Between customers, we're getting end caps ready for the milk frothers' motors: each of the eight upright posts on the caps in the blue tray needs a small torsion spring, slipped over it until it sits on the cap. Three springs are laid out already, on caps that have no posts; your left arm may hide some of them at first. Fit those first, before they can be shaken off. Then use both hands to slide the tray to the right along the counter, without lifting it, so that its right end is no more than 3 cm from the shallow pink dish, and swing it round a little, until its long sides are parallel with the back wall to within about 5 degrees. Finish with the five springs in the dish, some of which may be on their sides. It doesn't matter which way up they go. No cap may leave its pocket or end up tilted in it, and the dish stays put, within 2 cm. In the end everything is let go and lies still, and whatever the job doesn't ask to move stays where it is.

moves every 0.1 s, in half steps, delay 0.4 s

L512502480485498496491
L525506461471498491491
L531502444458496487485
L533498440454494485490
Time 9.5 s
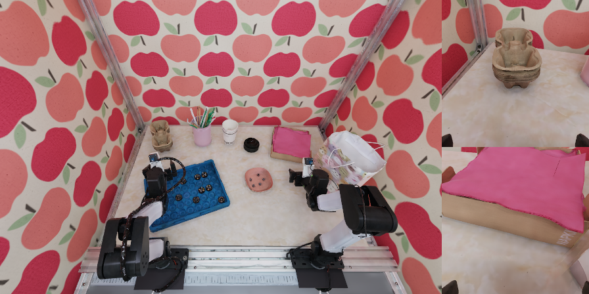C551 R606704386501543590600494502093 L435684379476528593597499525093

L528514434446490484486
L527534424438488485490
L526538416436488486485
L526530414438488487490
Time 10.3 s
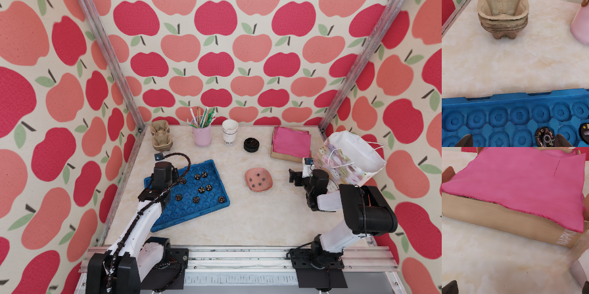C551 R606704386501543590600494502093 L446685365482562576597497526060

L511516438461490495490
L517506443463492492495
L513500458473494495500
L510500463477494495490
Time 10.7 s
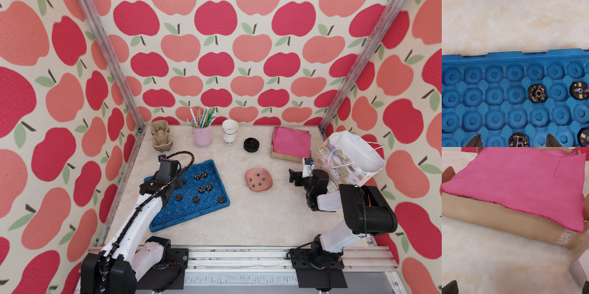C551 R606704386501543590600494502093 L451686356484579559596498529047

L508500465479496494490
L510498467479496494495
L511498471481496496500
L511498471481496496500
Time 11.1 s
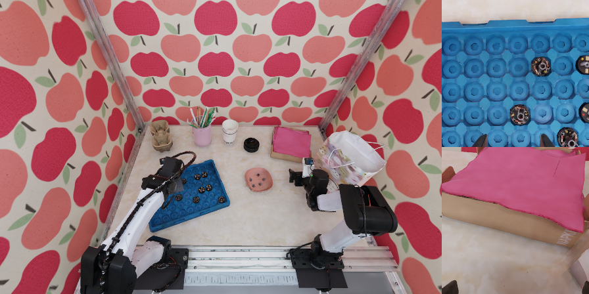C551 R606704386501543590600494502093 L453687350485588546595500531037

L511498471481496496500
L509496471481496496500
L507494477486498498500
L502494482490498499500
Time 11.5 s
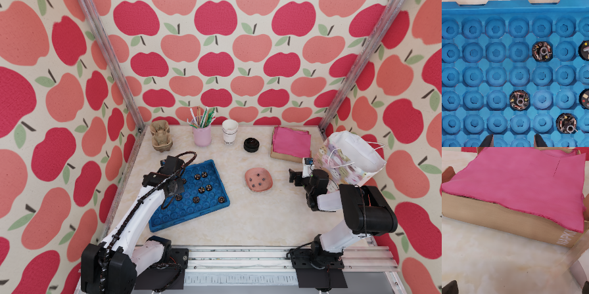C551 R606704386501543590600494502093 L454688347487591539595500533030

L500496486492498501500
L499494488494498501500
L499494490
L499494490
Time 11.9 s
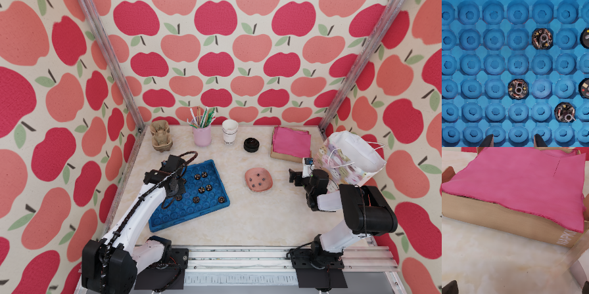C551 R606704386501543590600494502093 L456688345488594533594500533030

L499494492
L499498494
L500500496
hold
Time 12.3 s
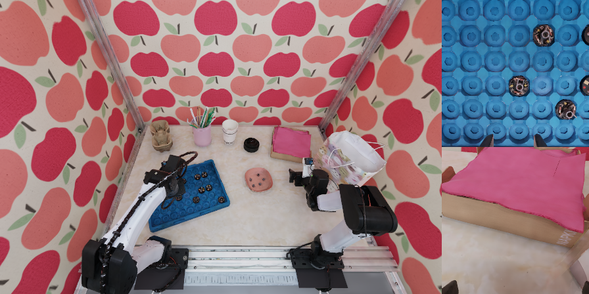C551 R606704386501543590600494502093 L456688344488594532594500534030

hold
hold
hold
L499512508500490500493
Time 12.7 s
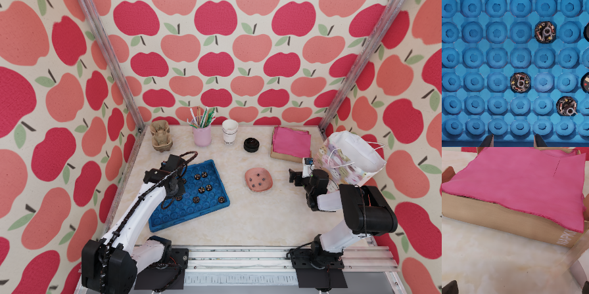C551 R606704386501543590600494502093 L456687343488595530594501534030

L496526517500478500493
L493550527502470502500
L490564533504468502500
L487568530504470503500
L487562526504472503500
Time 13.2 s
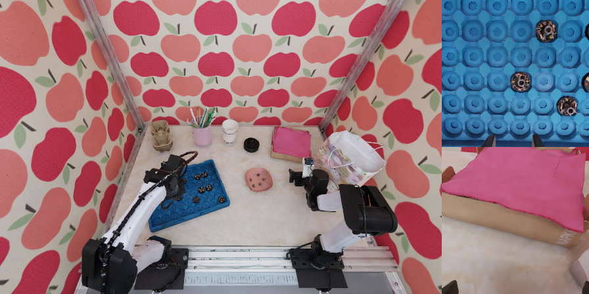C551 R606704386501543590600494502093 L456688343488595529593501536026

L487550524506472503500
L488542520506476503500
L488536514506478503500
L487528506504484503500
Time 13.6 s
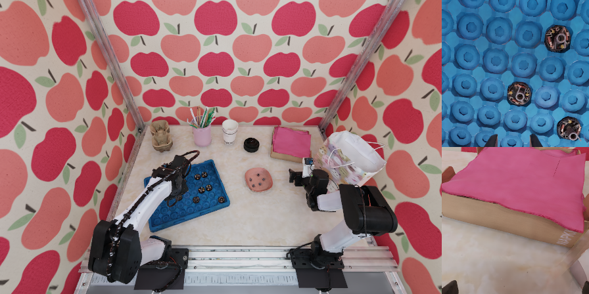C551 R606704386501543590600494502093 L456697347484595525588502548024

L490526499502490504500
L491528495500494504500
L493532493499496506500
L493534491499496506500
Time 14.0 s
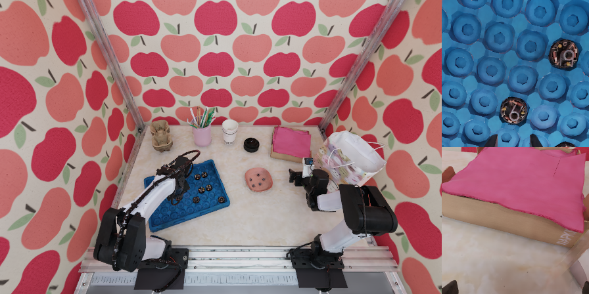C551 R606704386501543590600494502093 L456702350482595526582500557024

L495532491499498506500
L491524491
L491518493
L489516493
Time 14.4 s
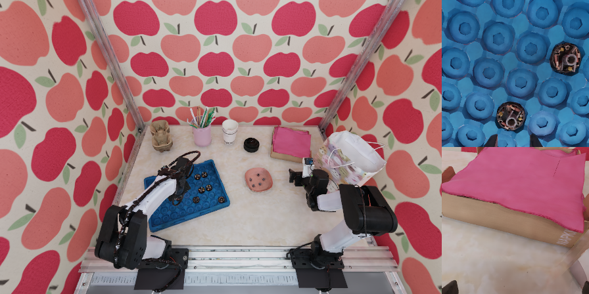C551 R606704386501543590600494502093 L456704350481595526580500559024

L489516491
L489516489
L489514489498498504500
L491512489
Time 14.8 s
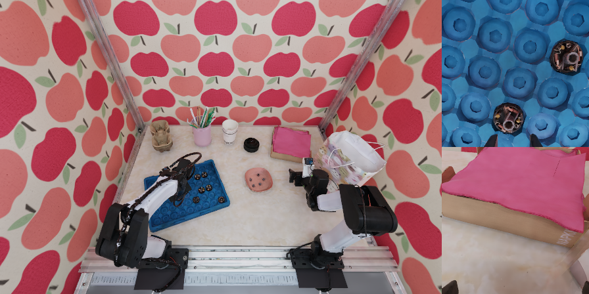C551 R606704386501543590600494502093 L457706351481595526580499560024

L493506495
L496502500
hold
hold
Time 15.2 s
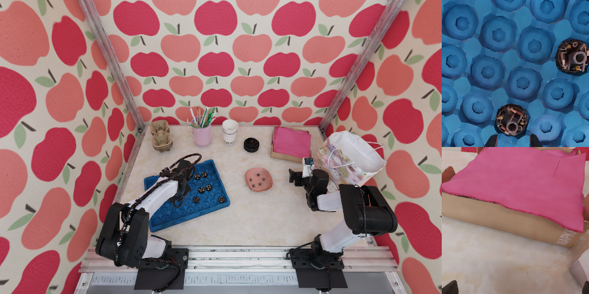C551 R606704386501543590600494502093 L456707350480595526580501560024

hold
hold
hold
L502508498498500500494
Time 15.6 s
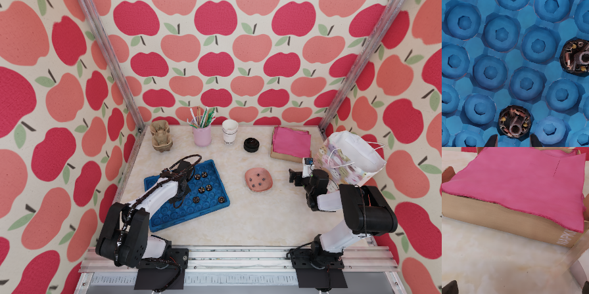C551 R606704386501544590600494502093 L455708350479594526580501560024

L504514498498500500494
L502524498
L502530500
L502528502
L503520506
L502512504
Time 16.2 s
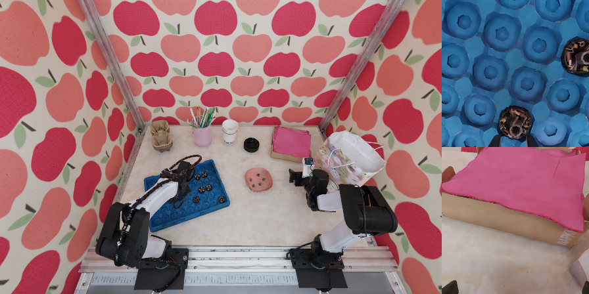C551 R606704386501544590600494502093 L455709349479594526580501560018

L502508502
L502504502
hold
hold
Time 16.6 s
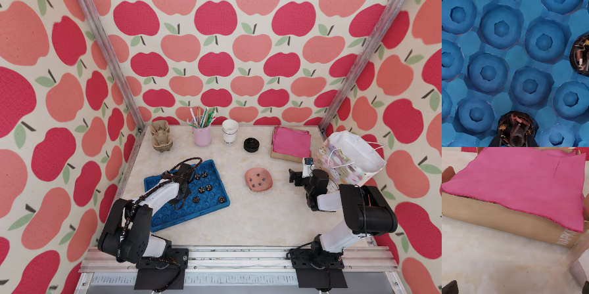C551 R606704386501544590600494502093 L455713349479594525580502560018

hold
L502502500500500500489
L502502500500500500489
L500500500500500500495
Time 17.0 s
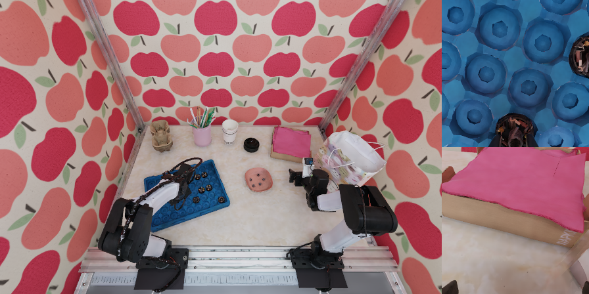C551 R606704386501544590600494502093 L455713349479594526580501561018

hold
hold
hold
L500492498
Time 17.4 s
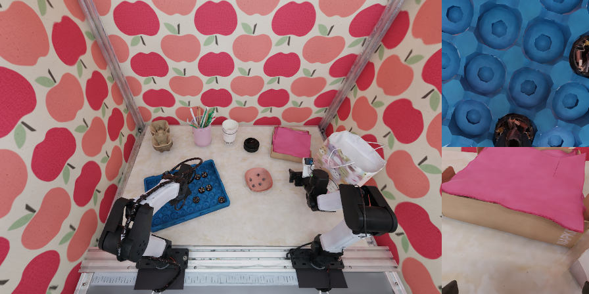C551 R606704386501544590600494502093 L455713349479594526580501561010

L500482498
L500456498
L500428500
L518424512502488500500
L535436520504474500500
L555460522500464500500
L563474523496458500500
L551478520498460502500
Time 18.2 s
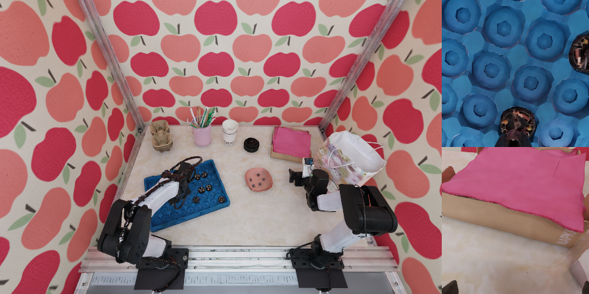C551 R606704386501544590600494502093 L456707350479594525579501561010

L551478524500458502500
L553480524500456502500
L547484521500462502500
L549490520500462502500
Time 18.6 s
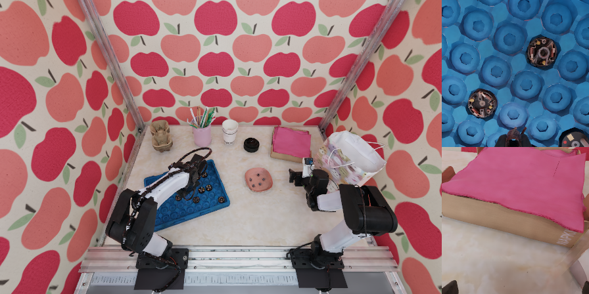C551 R606704386501544590600494502093 L467703355476594522570501571010

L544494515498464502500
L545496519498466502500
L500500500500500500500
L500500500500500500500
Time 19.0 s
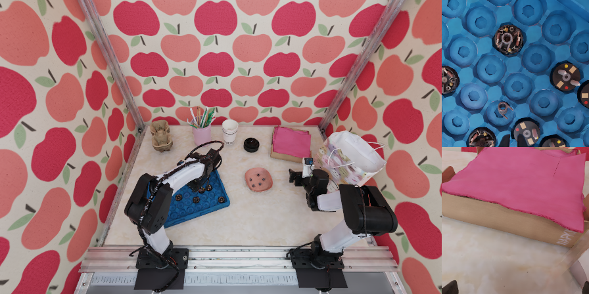C551 R606704386501544590600494502093 L476702360473594520559500581005

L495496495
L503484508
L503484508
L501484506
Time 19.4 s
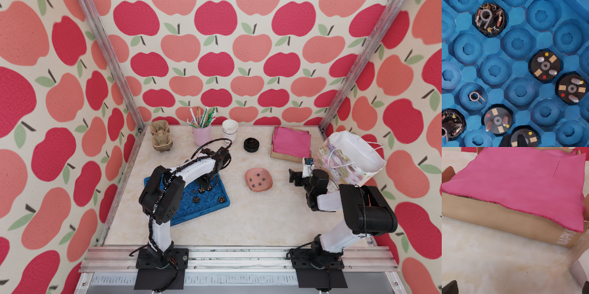C551 R606704386501544590600494502093 L482705362470594516551501586005

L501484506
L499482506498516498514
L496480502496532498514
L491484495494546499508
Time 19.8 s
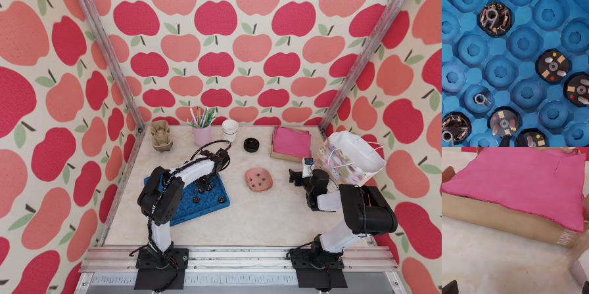C551 R606704386501544590600494502093 L482705363471594517551500586005

L489486493494552497500
L489490489492556497500
L491494489490558497500
L493496489489560495500
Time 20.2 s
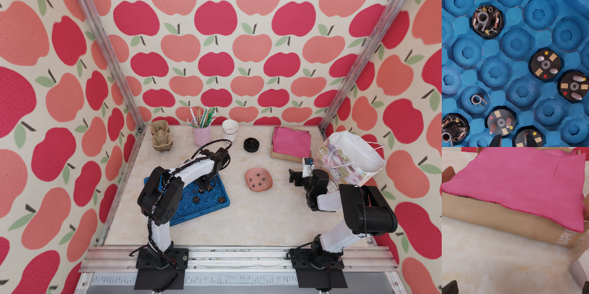C551 R606704386501544590600494502093 L482703364472594519559501581018

L493496489489560495500
L495494491491560495500
L497494492491562493500
L497494490491562493500
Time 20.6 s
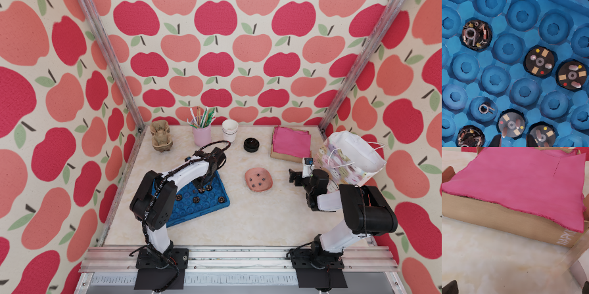C551 R606704386501544590600494502093 L480702362477595521578505563018

L497494490491562493500
L497494490491562493500
L499496490493562493500
L499496490493562493500
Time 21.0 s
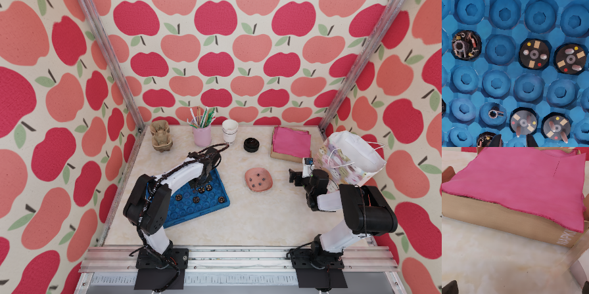C551 R606704386501544590600494502093 L479702361483596521590506543018

L499496490493562493500
L501496492493562493500
L499496490493562491500
L499498488493564491500
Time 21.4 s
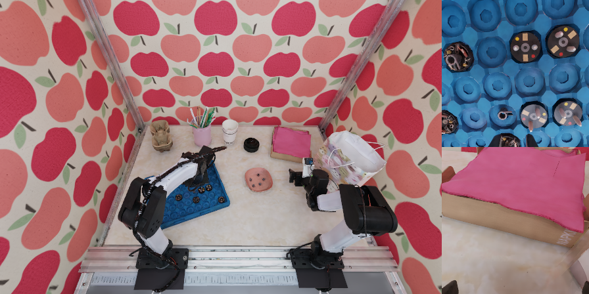C551 R606704386501544590600494502093 L477702360490597520598507517018

L498496486493564491500
L498496486493564493500
L500496484493562493500
L500496484493562491500
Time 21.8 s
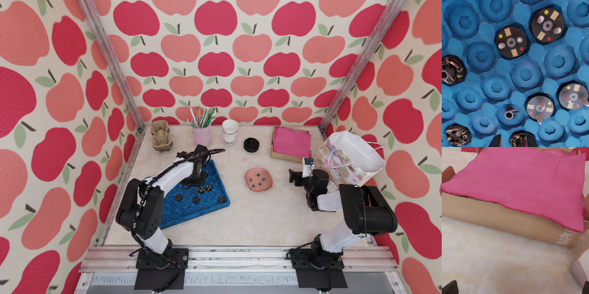C551 R606704386501544590600494502093 L475702360497599516599505487018

L500496486493562491500
L503500490495546493500
L503506494497532492500
L506510497499518492500
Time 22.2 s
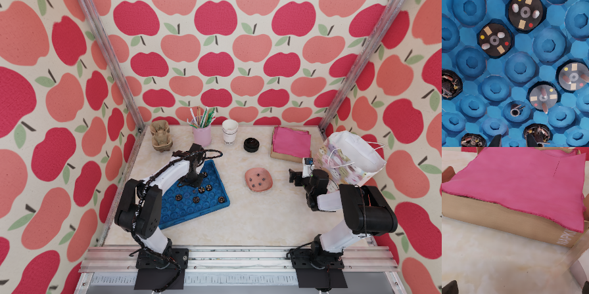C551 R606704386501544590600494502093 L474702359502599512591503460018

L504516498499510492500
L502522498499506492500
L504520498499504492500
L504514500499504494500
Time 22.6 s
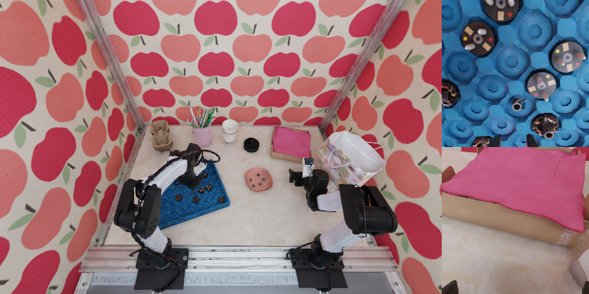C551 R606704386501544590600494502093 L473702358505599510583502444018

L506510501499504494500
L506508499499504494500
L506508499499502494500
L506508499499502494500
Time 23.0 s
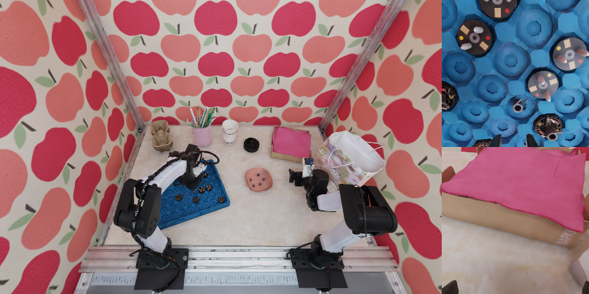C551 R606704386501544590600494502093 L472704358505599510582501443018

L504508500499502494500
L504506498
L502504500
hold
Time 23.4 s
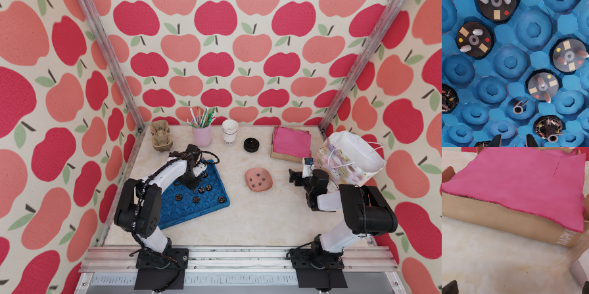C551 R606704386501544590600494502093 L473704358506599510582501443018

hold
hold
hold
L498502496
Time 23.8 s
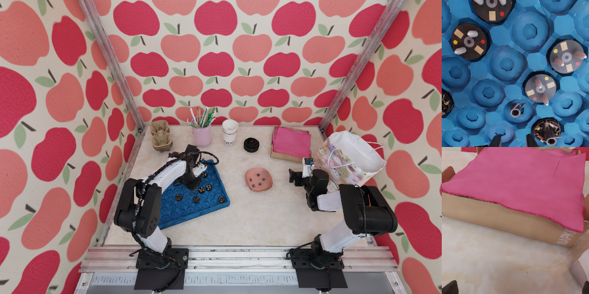C551 R606704386501544590600494502093 L473705358508599509582499442018

L497502494
L498514496
L498522498
L498524502
L500524504
L501518508
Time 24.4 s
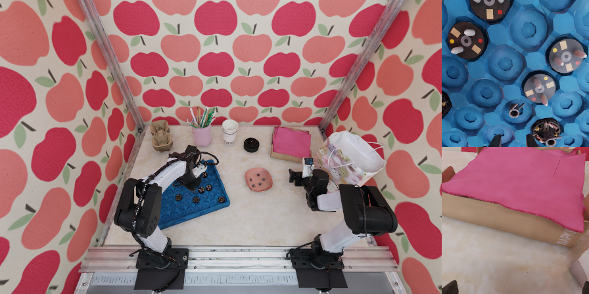C551 R606704386501544590600494502093 L473706357508599509581499442018

L501516506
L501512506
L500512504
L500510504
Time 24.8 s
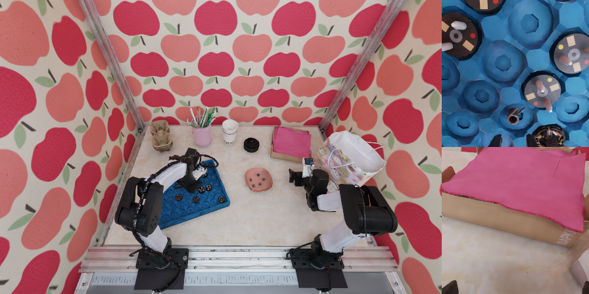C551 R606704386501544590600494502093 L473710356508599508582498442018

L500510504
L500508502
L500508502
L500506502
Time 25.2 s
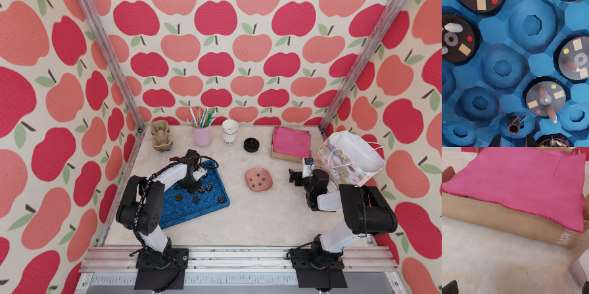C551 R606704386501544590600494502093 L473712357508599509582499442018

L500508502
L500508502
L500508502
L500508502
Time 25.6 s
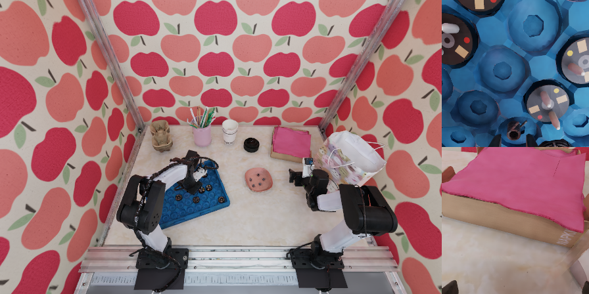C551 R606704386501544590600494502093 L473713357508599509582499442018

L500508502
L500506500
hold
hold
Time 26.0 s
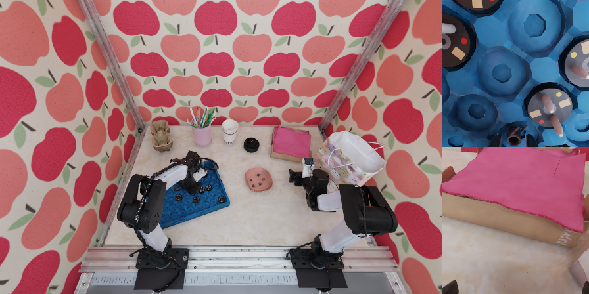C551 R606704386501544590600494502093 L473714357508599509582499442018

hold
hold
hold
L500500502500500500490
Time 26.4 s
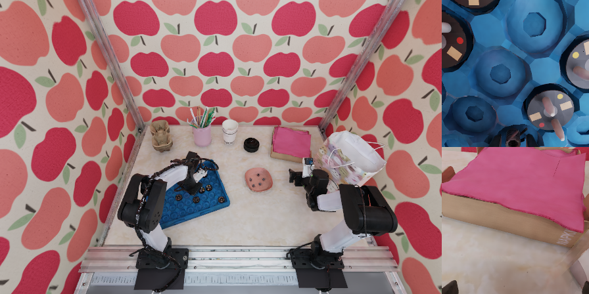C551 R606704386501544590600494502093 L473715357508599509582498442018

L500500502500500500490
L500500502500500500495
hold
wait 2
L500490500
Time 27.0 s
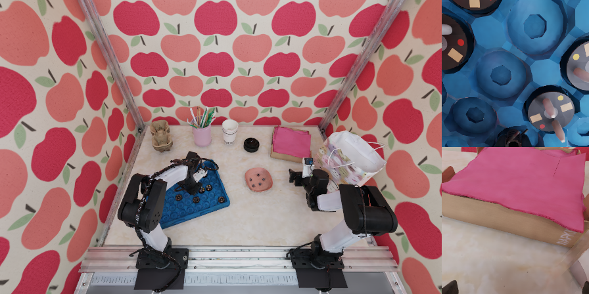C551 R606704386501544590600494502093 L473715357508599509582499442010

L500482500
L500444500
L500406500
L518406514508504497500
L532424518513508492500
L529456507509508493500
L533476504507510493500
L538478512511510491500
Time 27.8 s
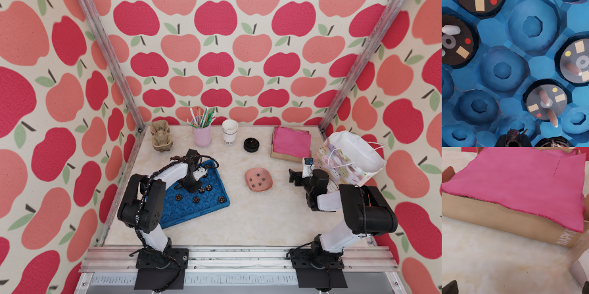C551 R606704386501544590600494502093 L473710358508599508582498442010

L540480517513510490500
L539480521515510490500
L530488516513506492500
L524494513509504495500
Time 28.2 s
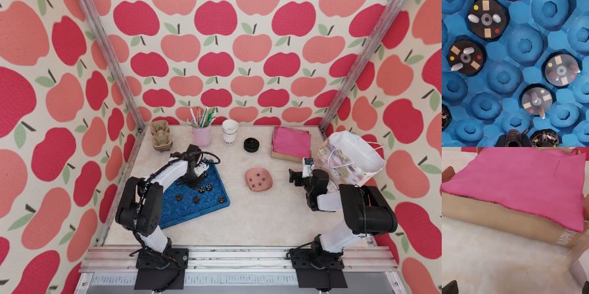C551 R606704386501544590600494502093 L476706360510599512580499440010

L519502508507504495500
L516508500
L516514496
L514508496
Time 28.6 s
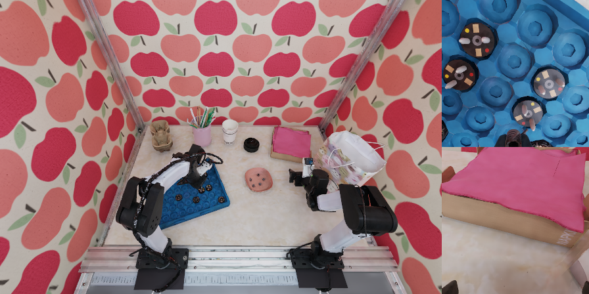C551 R606704386501544590600494502093 L479705362513598516578499438010

L514502500
L512498501
L510498499
L510498499
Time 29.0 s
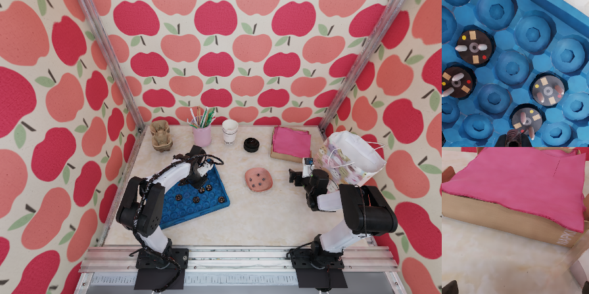C551 R606704386501544590600494502093 L480707362514598517578500437010

L510498497
L510498497
L506498497
L502496500
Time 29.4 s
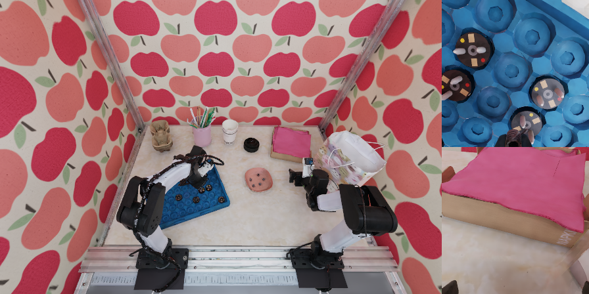C551 R606704386501544590600494502093 L481707362514597518577500437010

hold
hold
hold
hold
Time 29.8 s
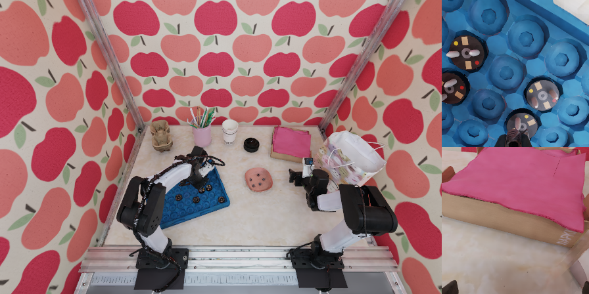C551 R606704386501544590600494502093 L482707362515597517577500436010

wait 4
L502500498
L502502496
L502504496
L502504496
hold
hold
L504496502
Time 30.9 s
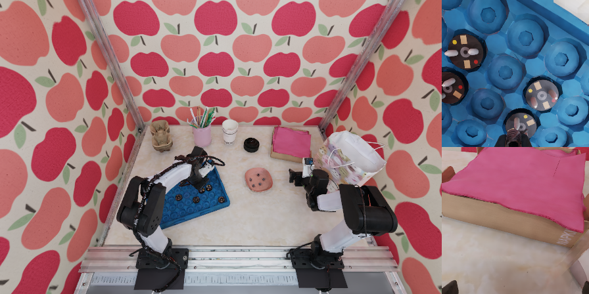C551 R606704386501544590600494502093 L482708362515597517577499436010

L504496502
L502496500
hold
hold
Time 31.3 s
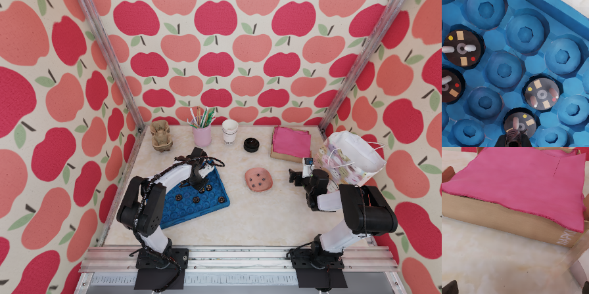C551 R606704386501544590600494502093 L482708361515597517577499437010

hold
hold
hold
hold
